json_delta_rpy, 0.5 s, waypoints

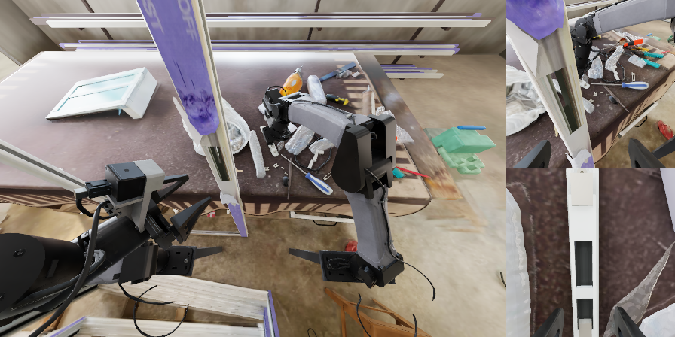R 473 -64 34, 25 7 -97, 31 -95 1, 47. L 143 131 290, 72 -60 -34, -64 -77 0, 69. Camera 57 9 552, 46 2 -89, 3 -100 -1

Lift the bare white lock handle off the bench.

{"right": {"position": {"x": 11.2, "y": 7.2, "z": -12.0}, "rotation": {"roll": 1.2, "pitch": -1.9, "yaw": 0.5}, "grip": 0.50}, "left": {"position": {"x": -0.1, "y": -0.1, "z": 0.0}, "rotation": {"roll": 0.0, "pitch": 0.0, "yaw": -0.1}}}
